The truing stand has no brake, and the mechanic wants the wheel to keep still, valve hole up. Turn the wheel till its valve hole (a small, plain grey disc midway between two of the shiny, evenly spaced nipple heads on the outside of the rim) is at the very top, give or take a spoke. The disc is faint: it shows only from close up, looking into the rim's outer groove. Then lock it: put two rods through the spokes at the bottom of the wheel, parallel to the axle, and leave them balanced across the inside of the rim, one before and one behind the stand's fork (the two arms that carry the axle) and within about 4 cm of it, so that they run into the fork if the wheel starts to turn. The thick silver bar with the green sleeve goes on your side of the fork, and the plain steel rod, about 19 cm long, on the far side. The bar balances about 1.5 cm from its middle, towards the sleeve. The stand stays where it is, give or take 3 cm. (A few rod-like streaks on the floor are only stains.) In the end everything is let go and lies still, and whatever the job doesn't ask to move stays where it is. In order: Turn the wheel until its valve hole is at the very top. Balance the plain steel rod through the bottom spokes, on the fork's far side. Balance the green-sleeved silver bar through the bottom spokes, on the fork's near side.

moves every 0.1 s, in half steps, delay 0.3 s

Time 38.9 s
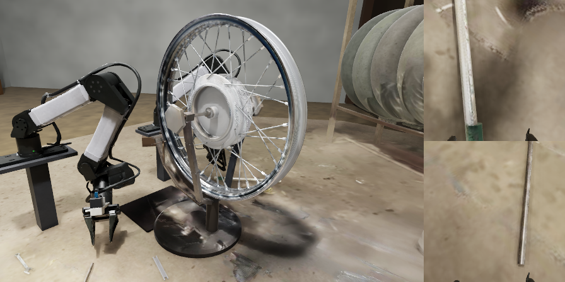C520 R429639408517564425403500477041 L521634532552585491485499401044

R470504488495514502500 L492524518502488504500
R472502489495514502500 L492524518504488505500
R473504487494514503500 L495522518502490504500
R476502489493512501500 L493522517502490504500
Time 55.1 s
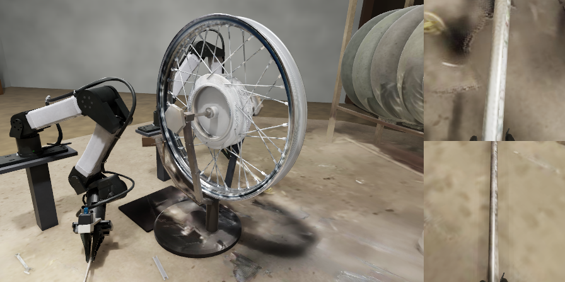C520 R425643397512563423402496481007 L528621530531582452417499444016

R512486495 L523474504497500489490
R505492496 L513486501497500494490
L506494501
L503498499
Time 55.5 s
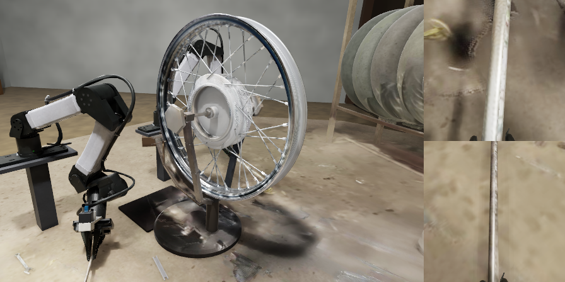C520 R426641396513563423402498481007 L529618531534580451417501445016

L502498501
hold
hold
R510490499500492500493 L505492498501510498490
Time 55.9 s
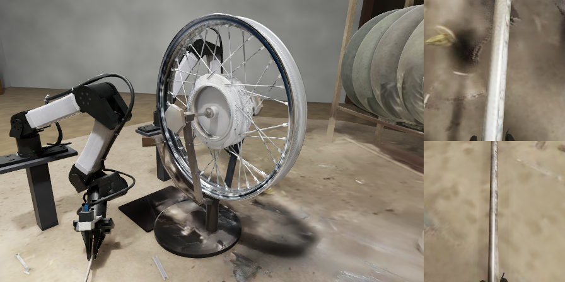C520 R427641396514562423402498481007 L530617531535579450417502445016

R521482496501484498493 L506484497502520497490
R532474493502474497493 L507476495503526495490
R538472494501468498493 L508474493504530493490
R543470497503460502493 L508474491504532493490
R548470500503452502493 L506476490502534492490
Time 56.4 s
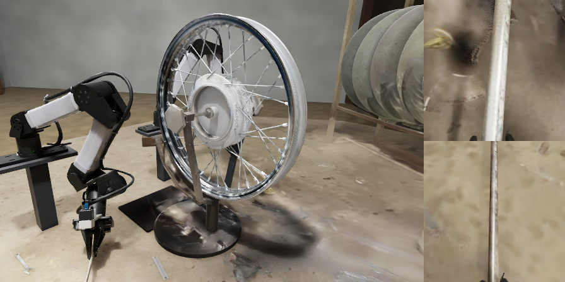C520 R429638395518562423403500477007 L531615531531579448413502451016

R556464499504446498493 L506474490502536492490
R557462500504440498493 L505474487502536492490
R560462504504438500493 L507474488503536490490
R563458506504434498493 L505474487502536492490
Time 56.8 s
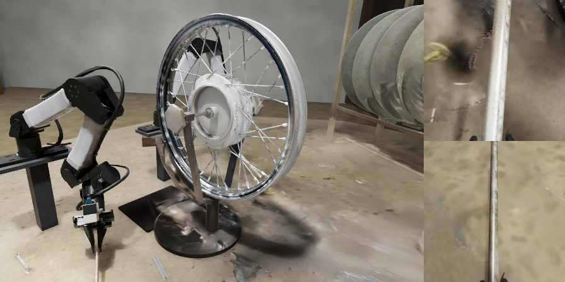C520 R434632393533561428408502460007 L532611530524580444407503465016

R567456508501432494493 L504474484502538492490
R565460511502432492493 L505474482500538491490
R563460515500430491493 L502476480500538491490
R562458517501430489493 L498478478501538494490
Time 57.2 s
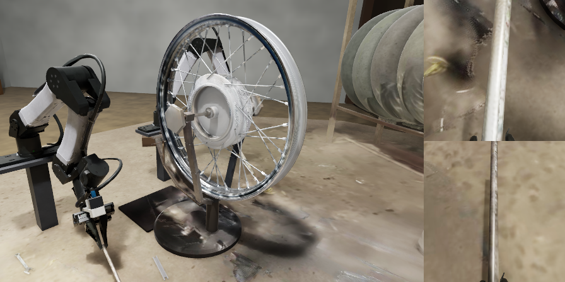C520 R439625390548562438420503441007 L534607530518580442403505478016

R561454518501428487493 L497480477500536496490
R565448519500428484493 L498480476500536496490
R570442514497428480493 L495484472501536498490
R570436514495428476493 L493486468500536500490
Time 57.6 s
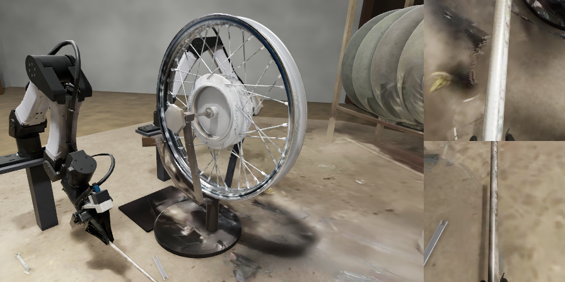C520 R444620389565563457441506420007 L535601529510580440401510497016

R567436515495430476493 L490492460500534500490
R562434517495430476493 L489500455499532502490
R559430517494430474493 L484510447498528503490
R558426515493430471493 L482516442500524504490
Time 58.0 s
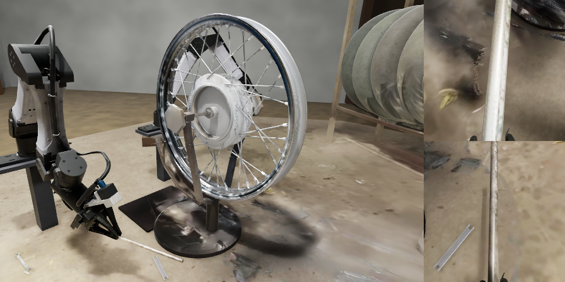C520 R450614388577561478466509406007 L537595525503579439402515514016

R557424516493430468493 L481522441498520508490
R555422517491430467493 L483524440498518508490
R552420518492430466493 L488524445496516507490
R550416517491432463493 L487526446495516509490
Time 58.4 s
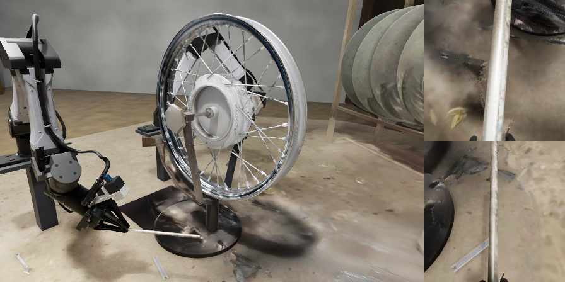C520 R455609389582558499490512401007 L537593518498579439405518526016

R549416514490436460493 L489526450495514509490
R544424516490442460493 L491526456497512510490
R537436516491450463493 L488526464497510510490
R525458517494464469493 L487526474499506511490
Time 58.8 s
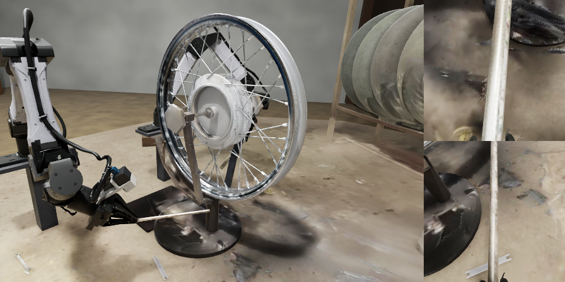C520 R461602389582552524519514403007 L537593510494579439408520534016

R521472516499470474493 L487526479499506511490
R517482519505472480493 L489526480500506509490
R521482516505472480493 L488526477499506511490
R522482515503472479493 L486526476499506511490
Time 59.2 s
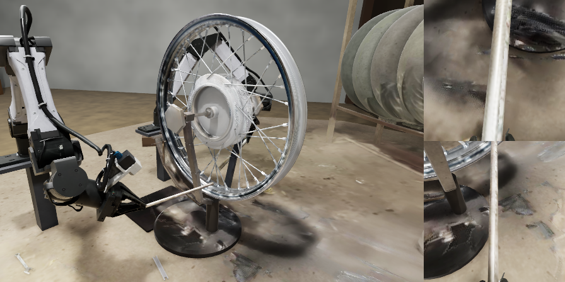C520 R465594390581545538539506408007 L538593506492578438410521538016

R522482515504474477493 L486528476499506511490
R522482515504476477493 L485528478499506511490
R517488514505480480493 L485528482499504511490
R515492513505486482493 L485526487499504511490
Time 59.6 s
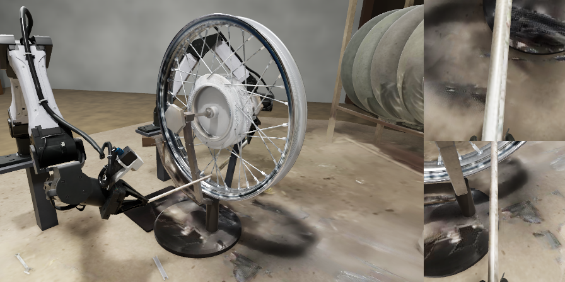C520 R466591390578543545548505413007 L538593504492578438411522540016

R514496512508490486493 L485526489500502512490
R511498513511492488493 L484526488500502512490
R511498513513492489493 L483526490500502512490
R511498513513492489493 L483528490500502512490
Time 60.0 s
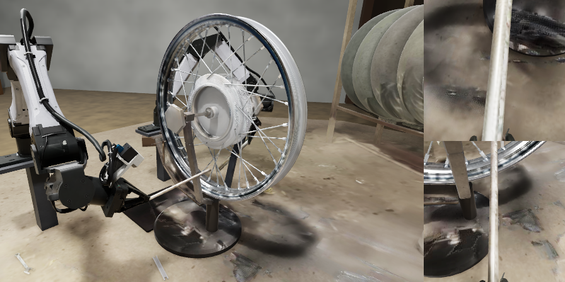C520 R467590390577541549554500416007 L538593503491578438411523541016

R509498512512494491493 L486522492500502512490
R507494511508496493493 L491512495501500507490
R507492508505496496493 L497504498
R505494507
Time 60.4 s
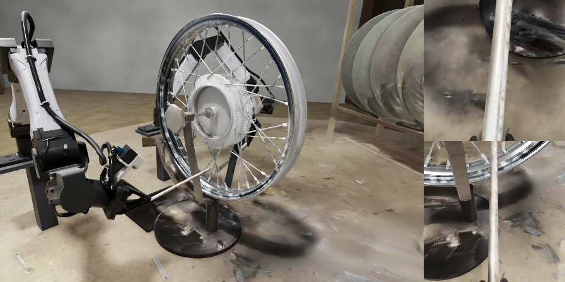C520 R468590390577538551555500416007 L537595502489577438411520542016

R502498504
hold
R498504499
R498504499
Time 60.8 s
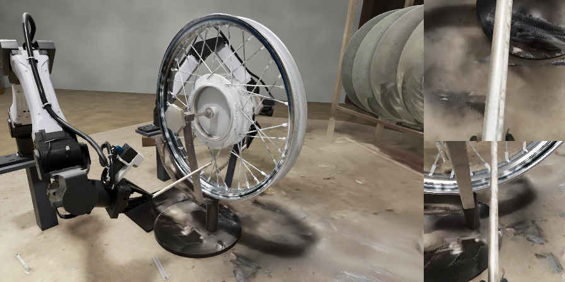C520 R468589391577535553556501417007 L537596501487577438411519542016

hold
hold
hold
R510514506495494513493 L498492495499502497490
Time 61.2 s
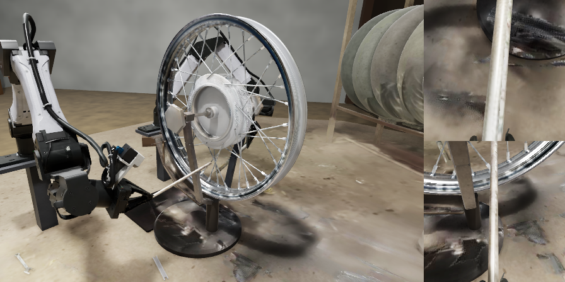C520 R468589392577534554557501418007 L537596501487577438411519542016

R519528511491486525493 L499486490
R520528509485486519493 L498486492
R519532506479486516493 L500482491498502495490
R514532503482488520493 L502476492499504493490
R514532503484488521493 L503474490500504491490
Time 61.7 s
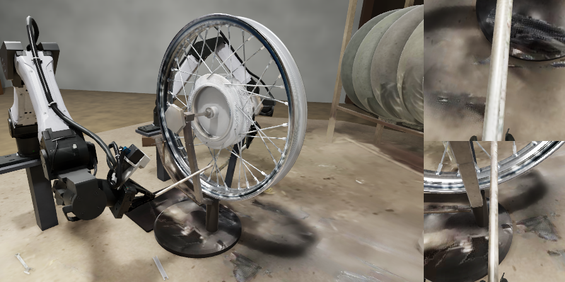C520 R471591394570541558561508421007 L537596500487577438411519542016

R511526501485492514493 L504474493499502490490
R506522501486494513493 L507472495500502488490
R503520502489494512493 L509470496500502488490
R507520504490494513493 L507470495500502488490
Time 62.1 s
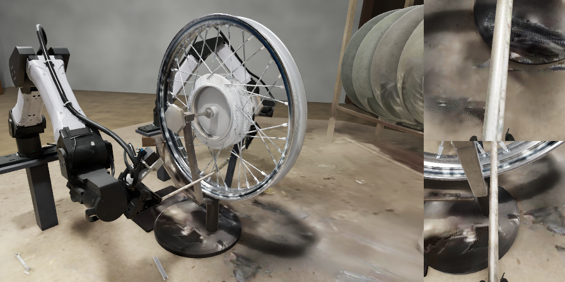C520 R473594395563549560565510424007 L536596499485577438412518544016

R508522507490494513493 L507470495500502488490
R507522508492494514493 L507468495500502488490
R504520505493496512493 L509470496500502488490
R500516500493498508493 L508474498499500490490
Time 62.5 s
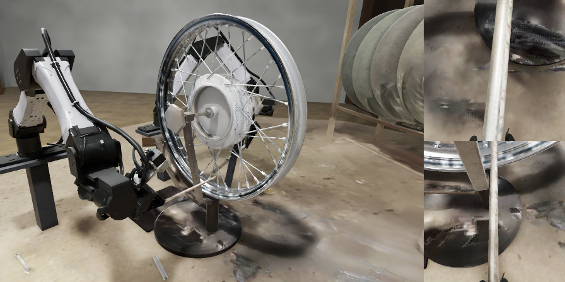C520 R475596397558555561567511427007 L536595498486577438413520545016

R498512496494498506493 L507476499499500490490
R498508496495500504493 L509476500500500491490
R498508496 L508476502500500491490
R497508498 L509476500499500490490
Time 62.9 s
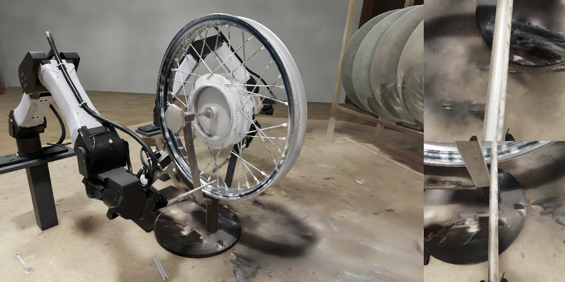C520 R475597398554557561568512428007 L536594497486577438413520545016

R496506500 L506480501499500493490
R497504501 L502490501
hold
L497504501
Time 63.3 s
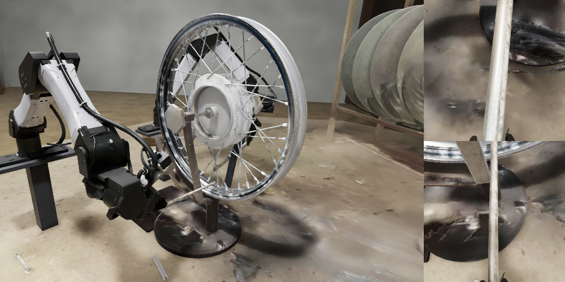C520 R475598397553559561568512428007 L537592497488577438414523545016

L497504501
hold
hold
hold
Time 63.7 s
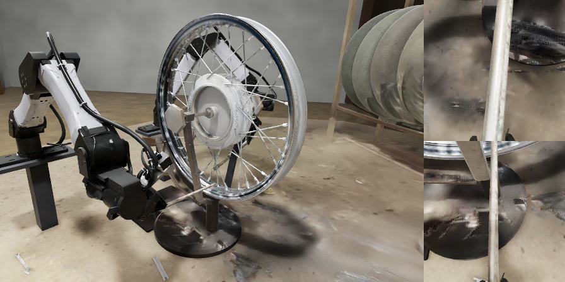C520 R475598397553560560568512428007 L537591497489577438414524545016

hold
hold
hold
hold
R501496498
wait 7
R506494501498498499493 L499500497
R512494502498498496493 L498500492501504498490
R518492501496496495493 L496500486
R518492501496496495493 L498500487
R521492500496496495493 L500500488501504498490
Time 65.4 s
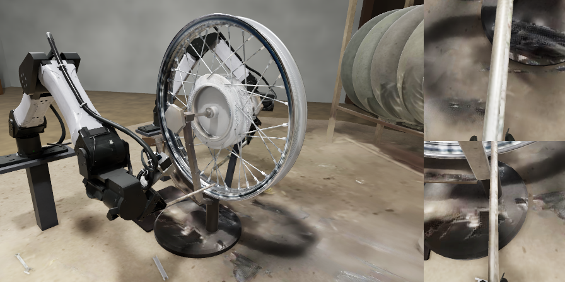C520 R475599398553560561568513428007 L537591497489577438414524545016

R520498502498496496493 L500498488501504498490
R521500503498496496493 L499498486499506497490
R519506506498496496493 L500498484499506497490
R518512508 L501498482499506497490
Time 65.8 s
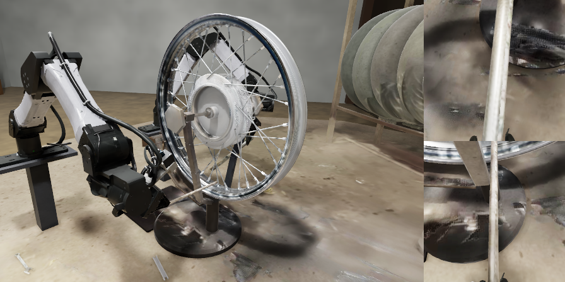C520 R477597398553560560570510429007 L536591495487577438415524547016

R516516509500496500493 L503498483499506497490
R519516506498496499493 L504496481499506497490
R519518506498496499493 L506496481500506496490
R517520507500496500493 L509496480498506495490
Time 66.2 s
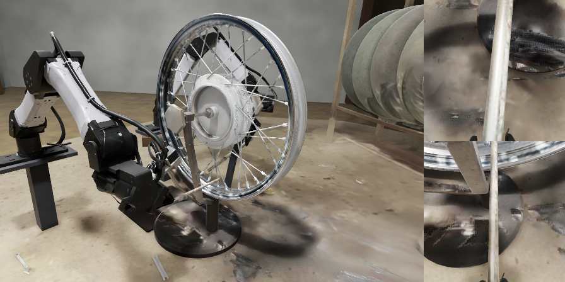C520 R480596399553560560571508430007 L534591493486577438416524549016

R518520505500496500493 L509494480498506495490
R516520504500496500493 L510494478498506495490
R515520506498496499493 L513494477498506495490
R512518507 L514494480498506495490
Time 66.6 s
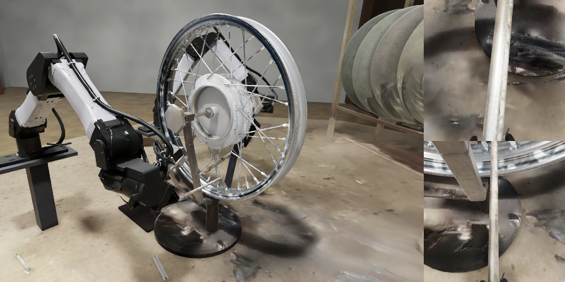C520 R483596400553559561573505432007 L533591490484578439418524552016

R508518507 L514496480497504494490
R509518505501498503493 L513500482494502494490
R508518502 L509502480493502496490
R506520501 L504504484
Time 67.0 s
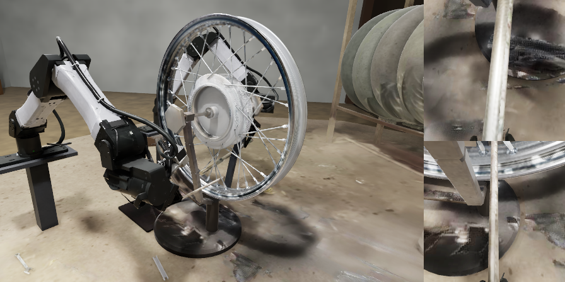C520 R484596402552559561574504433007 L533591488483578439419525554016

R504520505502502505493 L498506483493502501490
R504520505503502506493 L496508479493502501490
R505522507503502506493 L491510479492502502490
R506520506503500506493 L488510477491502504490
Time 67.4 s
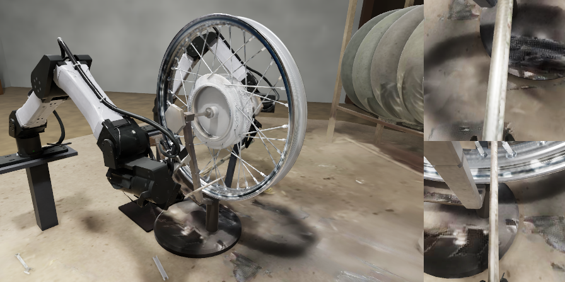C520 R485596402552559561574504433007 L534591486486577438421529555016

R506520506502500505493 L489510480491502504490
R506520506 L489512480491502504490
R506520506 L489512480494502503490
R505520507502500505493 L487512479493502505490
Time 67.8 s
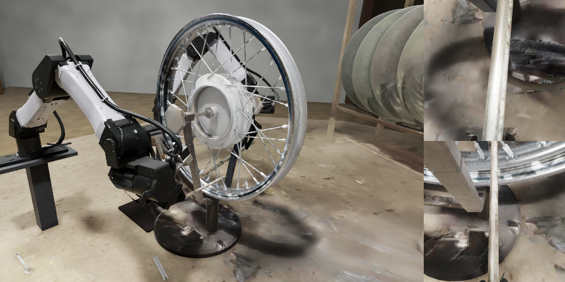C520 R486596403552559562574505433007 L534591484486576437423531555016

R506520506502500505493 L487512479493502505490
R506520506502500505493 L487512479491500504490
R507520504502500505493 L486514480491500504490
R506522506502500505493 L485512482493502505490
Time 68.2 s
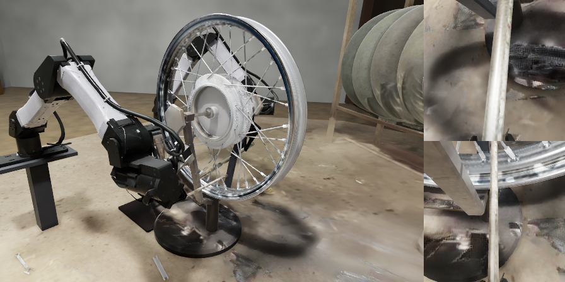C520 R487596404551559562574507433007 L533592481486575435424534555016

R506522506502500505493 L486510480493502505490
R505522507501500507493 L489508480492502502490
R506522506501500507493 L486510480491502504490
R506522506501502507493 L485510482493500505490
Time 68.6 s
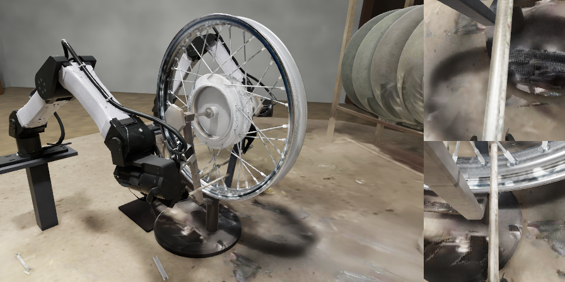C520 R488595405551559562574507433007 L531593479486573434425536555016

R504522505503502506493 L485508482491500504490
R503522506502500508493 L485506482491500504490
R503522506502500508493 L483504481491500504490
R505522507502500505493 L486502480492502502490
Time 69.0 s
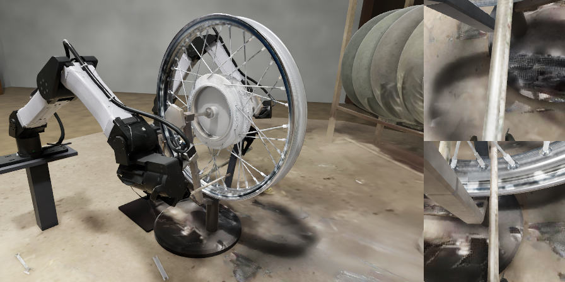C520 R489595406550560562574508433007 L530595476487572432426539555016

R503522506502500505493 L486500480492502502490
R503522506503500506493 L488498481492500502490
R503522506503500506493 L488498481490500501490
R506522506502500505493 L488496481492500502490
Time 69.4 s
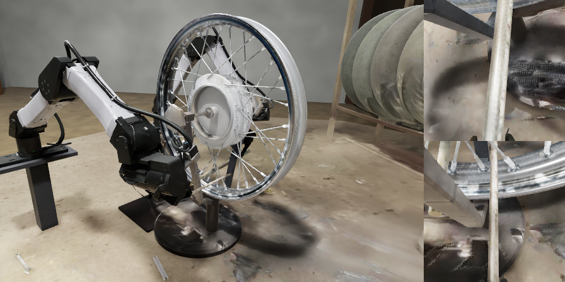C520 R490595407550560563574509433007 L528596475486571430426540555016

R505522507503500506493 L488494481490500501490
R507522508503500506493 L489494480490500501490
R505522507502500505493 L488492481490500501490
R505522507503500506493 L488490481490502501490
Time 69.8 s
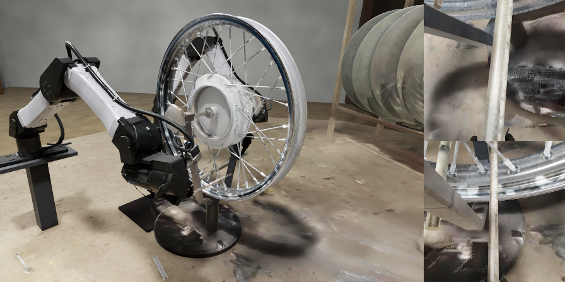C520 R491595408549560563574510433007 L526598473487569429427541554016

R505522507503500506493 L489490480488502500490
R505522507502500505493 L490488481489502499490
R503522506502500505493 L489488480491500500490
R505522507503500506493 L488488481491500500490
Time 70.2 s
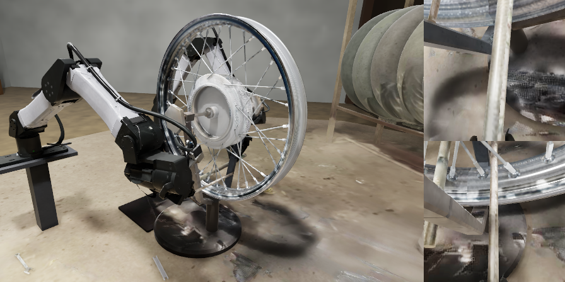C520 R492595409549560564574511433007 L524599471487567427427543553016

R503522506503500506493 L490486481491500500490
R505522507502500505493 L490488481490500501490
R505522507501500507493 L490488481488502500490
R505522507502500505493 L489488482490502501490
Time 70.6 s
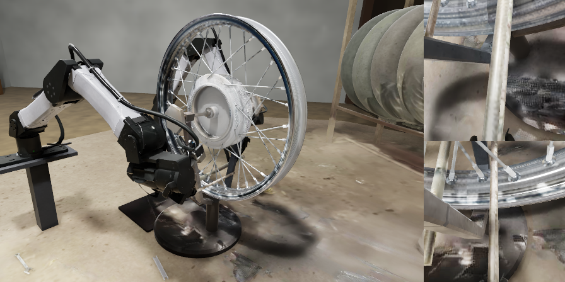C520 R493596410548560564574512433007 L522599469488566426428545552016

R506522506502500505493 L488488481491502500490
R504524505502502508493 L488490481491500500490
R504522505503502506493 L488488481491500500490
R505522507502500508493 L489488482490500501490
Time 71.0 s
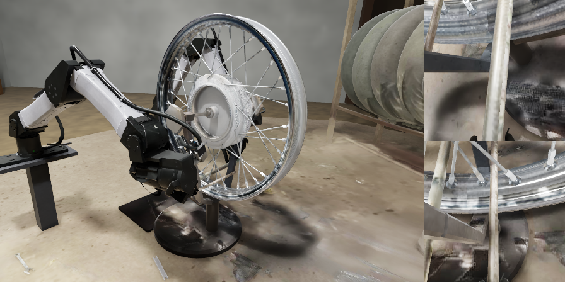C520 R494596411548560564574512433007 L521599467488564424428547551016

R505522507502500505493 L489488482491500500490
R505524507 L491488483493500501490
R503524506502500505493 L489490482493500501490
R505524507502500505493 L490488481491502500490
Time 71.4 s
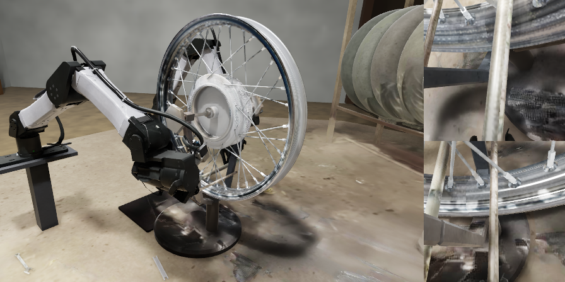C520 R495596411547560565573514433007 L519600465489562423429550550016

R506524506 L491490483493500501490
R506524506 L488490484493500501490
R509522505 L488492484493500501490
R507522504 L488492484493500501490
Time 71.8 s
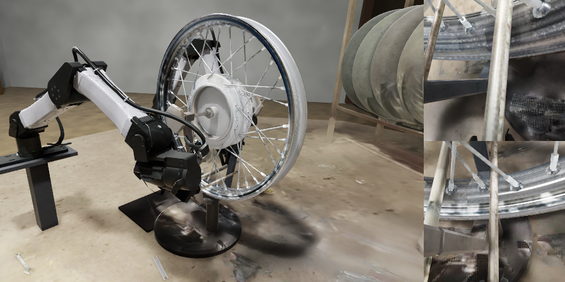C520 R495596413547560565573515433007 L517600463489561421430551549016

R507522504 L489490482494500499490
R509522505 L488492484494502499490
R509522505 L490492485494502499490
R509524505500500504493 L492492486494500499490
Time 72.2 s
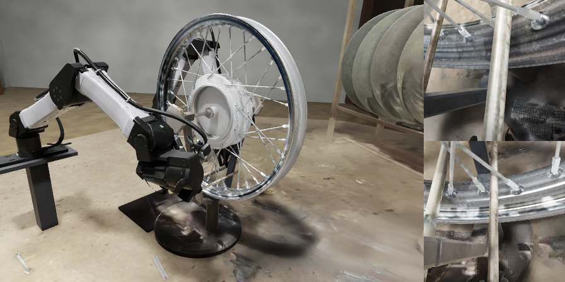C520 R496596414546560565573516433007 L515600461490559420430553548016

R510524503 L490494485493500501490
R510524503 L488494484493500501490
R503524502 L493494489
R502522501 L495496493
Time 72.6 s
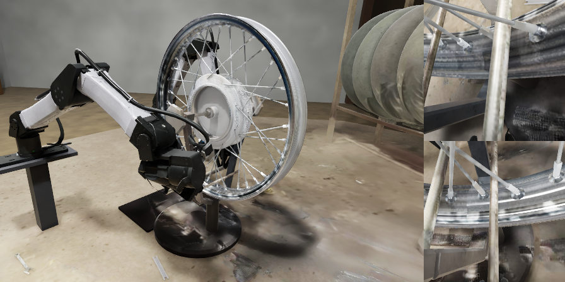C520 R497596415546560565573516434007 L513600459490558419432555548016

R501522498 L500496496
R501522498 L501496494
R501524498 L501496494
R497522501 L500496496
